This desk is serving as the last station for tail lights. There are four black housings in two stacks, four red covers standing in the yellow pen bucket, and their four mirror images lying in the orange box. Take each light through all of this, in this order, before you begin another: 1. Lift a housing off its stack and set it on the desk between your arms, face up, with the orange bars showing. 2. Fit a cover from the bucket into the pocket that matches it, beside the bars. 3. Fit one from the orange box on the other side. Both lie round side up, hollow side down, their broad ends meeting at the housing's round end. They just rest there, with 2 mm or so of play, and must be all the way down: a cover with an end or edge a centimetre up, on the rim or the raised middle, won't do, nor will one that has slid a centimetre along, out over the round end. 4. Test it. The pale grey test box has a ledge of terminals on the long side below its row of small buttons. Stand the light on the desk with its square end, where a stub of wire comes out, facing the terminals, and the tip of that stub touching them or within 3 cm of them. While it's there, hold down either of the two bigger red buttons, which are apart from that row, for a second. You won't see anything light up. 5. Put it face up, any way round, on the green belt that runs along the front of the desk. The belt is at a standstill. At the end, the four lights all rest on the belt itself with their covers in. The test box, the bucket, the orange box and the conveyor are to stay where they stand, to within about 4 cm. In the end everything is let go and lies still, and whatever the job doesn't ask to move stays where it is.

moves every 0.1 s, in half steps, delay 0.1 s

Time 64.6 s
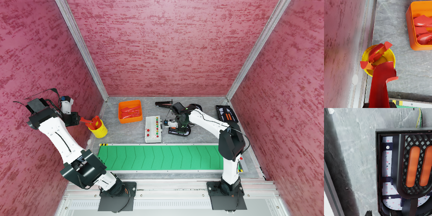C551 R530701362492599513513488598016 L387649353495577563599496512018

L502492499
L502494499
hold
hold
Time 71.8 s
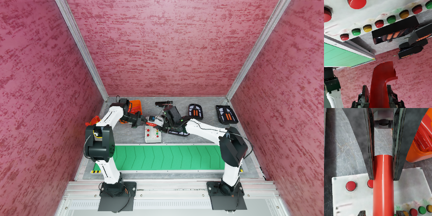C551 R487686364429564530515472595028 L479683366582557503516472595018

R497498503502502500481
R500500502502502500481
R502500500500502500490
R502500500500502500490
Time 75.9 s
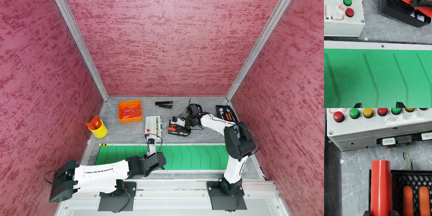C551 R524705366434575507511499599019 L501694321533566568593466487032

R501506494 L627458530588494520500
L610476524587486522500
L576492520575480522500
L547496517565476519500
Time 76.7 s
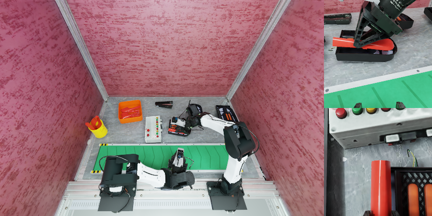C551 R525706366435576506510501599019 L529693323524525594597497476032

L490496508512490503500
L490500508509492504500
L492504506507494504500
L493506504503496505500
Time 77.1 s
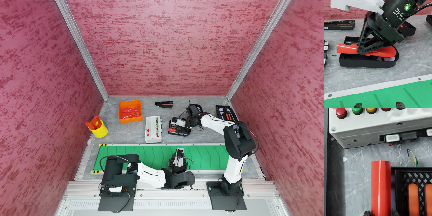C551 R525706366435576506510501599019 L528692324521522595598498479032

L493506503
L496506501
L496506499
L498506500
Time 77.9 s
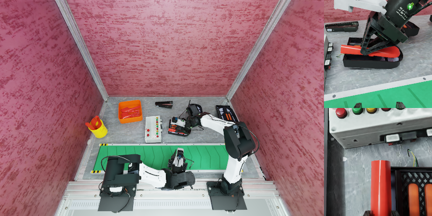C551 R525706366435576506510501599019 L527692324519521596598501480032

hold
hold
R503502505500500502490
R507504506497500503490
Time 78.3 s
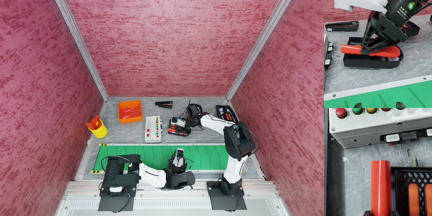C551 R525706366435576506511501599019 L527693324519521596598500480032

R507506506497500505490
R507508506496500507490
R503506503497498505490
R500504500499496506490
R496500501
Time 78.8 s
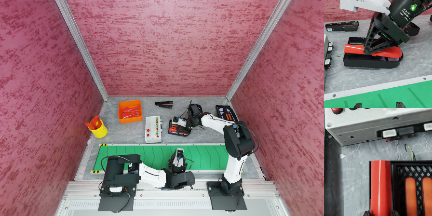C551 R526707366434575505512503599019 L527693324519521596598500480032

hold
hold
hold
hold
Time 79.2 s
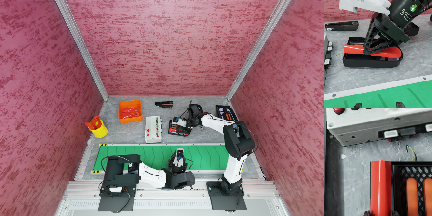C551 R526707366434575504511504599019 L527693324519521596598500480032

R497498503
R497496503
R499496504
R499496504
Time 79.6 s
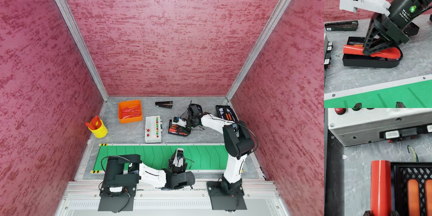C551 R526707366433574504510504599019 L527693324519521596598500480032

R500498502
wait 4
R501500502 L483494521497496503500
R503502503 L464490541494494509500
R503504503 L433482568486490515500
R505508503 L410478586481490520500
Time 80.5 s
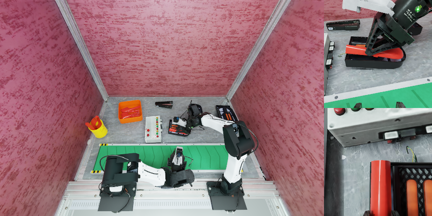C551 R526707366432574504510504599019 L525692327517524596598501482032

R505510503 L395484588476490525500
R506512501 L392498584470494530500
R504508499 L388510575466496533500
R503506497 L387516570460498532500
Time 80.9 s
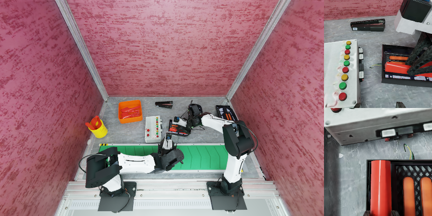C551 R527708367433574505510503599019 L508686344505534594600504493032

R501506496498500500514 L386514568456498529500
R501506496498500500508 L388512566453500524500
R505488495498500500505 L398498569453502516500
R508470494 L406488570455504508500
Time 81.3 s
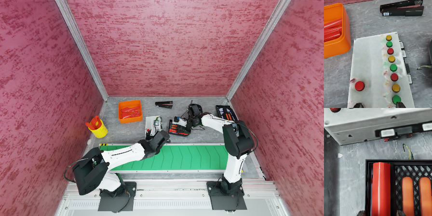C551 R527708367432574505510503599027 L484688359491555583599516501032

R512456494 L409482571459504501500
R511438496 L413482572462506497500
R525436481501512502508 L417488575463508493500
R541438464503522507508 L418494577465510492500
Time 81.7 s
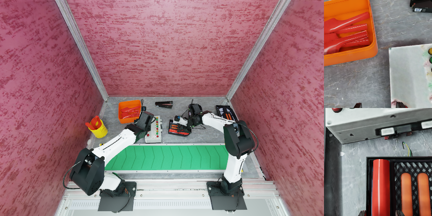C551 R528706367433574504511505599028 L468683372487567573599513505032

R571444441504540511505 L418496577470510489500
R589450435505552515500 L418496577475510486500
R602448440511562521500 L421496576481512485500
R606442451516566526500 L419498574485512484500
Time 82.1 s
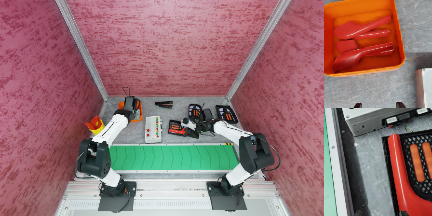C551 R541699356431571517529505596034 L450681387489577563599508508032

R607436457525566533500 L435500559491512488500
R605434457528564537500 L447500549493512488500
R589436455534554539500 L479500528496512491500
R572436455536544537500 L500498516499512496500
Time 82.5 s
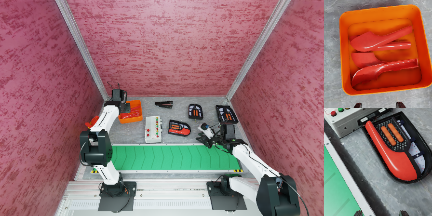C551 R560691347434556550561501579034 L436681396493580559600502508032

R546444461533528532500 L511500507499510498500
R531454466529518525500 L509498506500508498500
R511470478519506517500 L506498508
R503486488508502510500 L506496508
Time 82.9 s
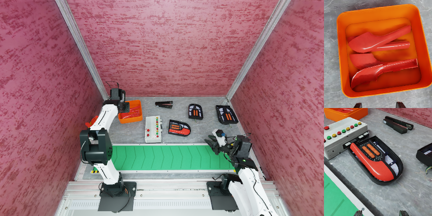C551 R569683341438535570574496567034 L436681397496581558600501506032

R497494497503500507500 L504496509
R498496500 L503496507
L501498504
hold
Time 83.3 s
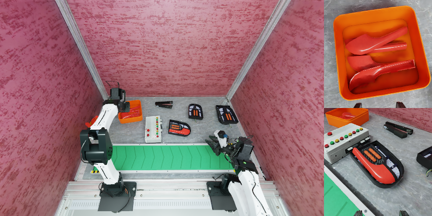C551 R569682340437532571574498567034 L437681398498581559600500503032

hold
hold
hold
hold
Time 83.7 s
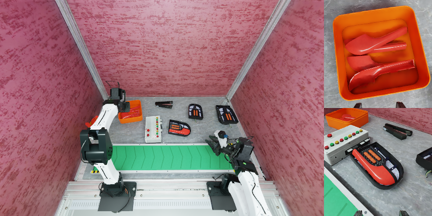C551 R569681340437531571574498567034 L437681398498581559600500503032

hold
hold
L526508494496508501468
L553516486493516504468
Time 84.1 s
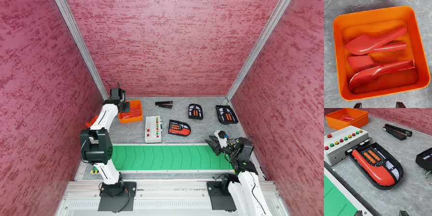C551 R569681340437531571575498567034 L437681398498581559600500503013

L591528472486530507487
L618540460481542510500
L629550450474548513500
L630558444472550516500
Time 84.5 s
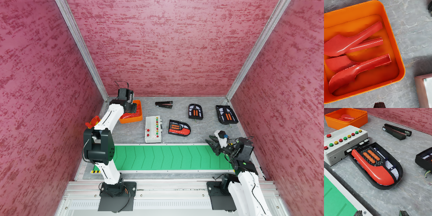C551 R570681340437531572575498566034 L455683395507583555599503483000

L630556446471552518500
L631544450473554518500
L629532456477554517500
L627528456477552517500
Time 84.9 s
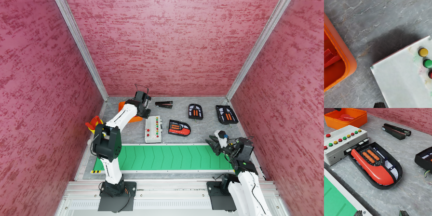C551 R570681340438531572575498566034 L478691389514590541589507455000

L626532451477552519500
L625536449475552519500
L622542444477550521500
L617544439477548521500
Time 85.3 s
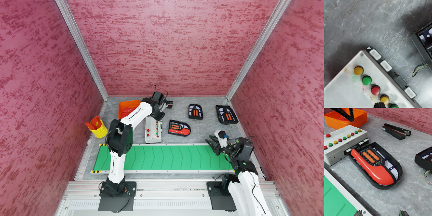C551 R570681340438531572575498566034 L500694386517593531574509434000

L608546435477546521500
L597546434479542522500
L562546445481532518500
L531548454484522517500
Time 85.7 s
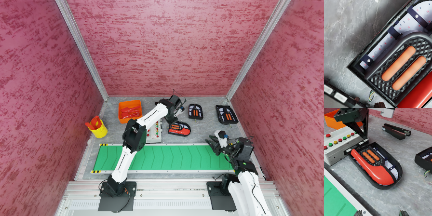C551 R570681340438531572575498566034 L521700380517596521555508417000

L499546467487512513500
L486540482490504508500
L482534488492502506500
L480538489493500504500
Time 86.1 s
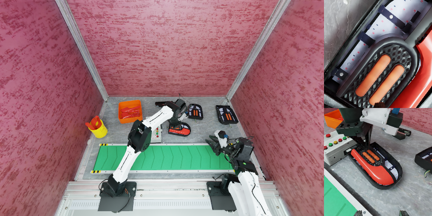C551 R570681340438531572575498566034 L525706375514598516548507412000

L481528492495500505500
L483520492495498503500
L487508493
L488508491
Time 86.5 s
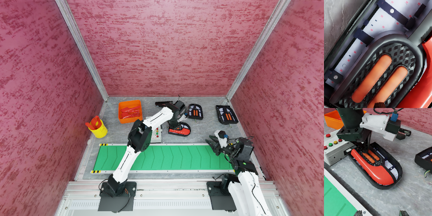C551 R570681340438531572575498566034 L525709375513598515547507412000

L486506491495498503500
L486506491495498505500
L486504491495498503500
L489500493
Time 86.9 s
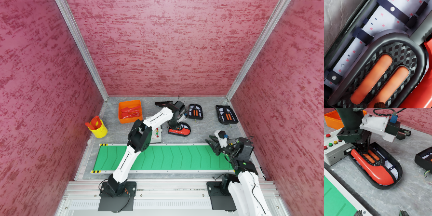C551 R570681340438531572575498566034 L524710375513598515548507412000

L492500492
L497494495
L500492498
L500492498
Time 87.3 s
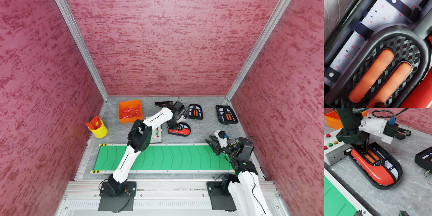C551 R570681340438531572575498566034 L523711375512598513548506412000

L502492499
L502492500
L502492500
L502492500
L502492500
L502494500
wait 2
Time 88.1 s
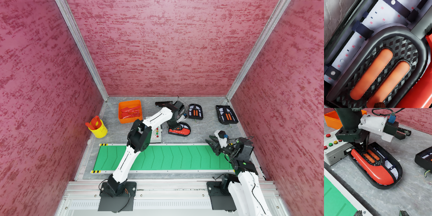C551 R570681340438531572575498566034 L523710375512598514548506412000

hold
L501500496
L501500494
L502500492
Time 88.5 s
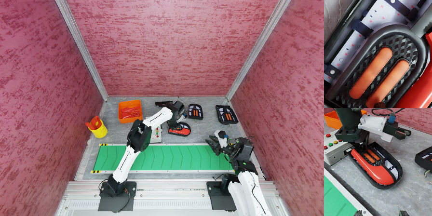C551 R570681340438531572575498566034 L523710374512598513548506412000

L502498492
L501498494
L503498495
L503500495
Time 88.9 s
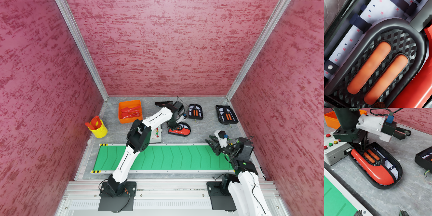C551 R570681340438531572575498566034 L522709373511599513549505413000

L505500495
L507500496
L509500498
L508500500
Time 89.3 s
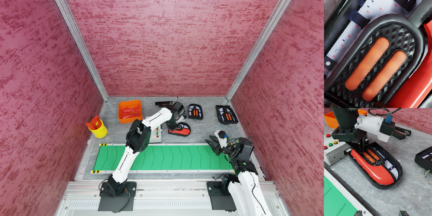C551 R570681340438531572575498566034 L521709372511599512549505413000

L508500500
L508500502
L506500501
L504500501
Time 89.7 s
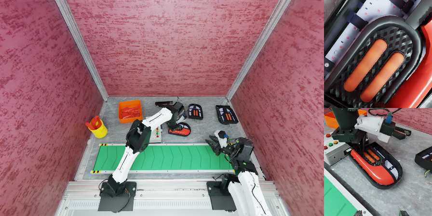C551 R570681340438531572575498566034 L522709372512599513549505413000

hold
L501490506
L501478513
L496444507
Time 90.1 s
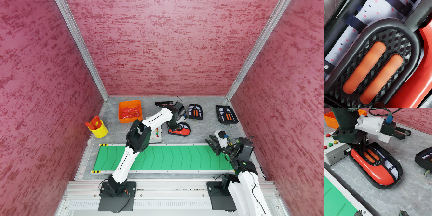C551 R570681340438531572575498566034 L522708372512598513549506413000

L493416504
L483418492
L479424485494502507500
L477456484492502506500
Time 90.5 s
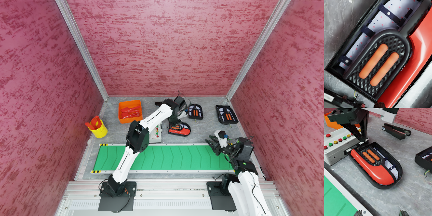C551 R570681340438531572575498566034 L524694374515598516549507413000

L480482487494502507500
L482510490492500508500
L485512492492502506500
L488510497495500505500
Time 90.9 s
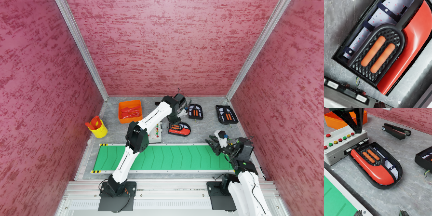C551 R570681340438531572575498566034 L522691373514598515549507413000

L490510498497502505500
L496508499
L498508501
L499508504
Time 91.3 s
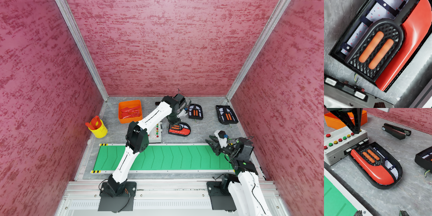C551 R570681340438531572575498566034 L522691371513598513548506413000

L501508504
L501508504
L501510504
L500510502
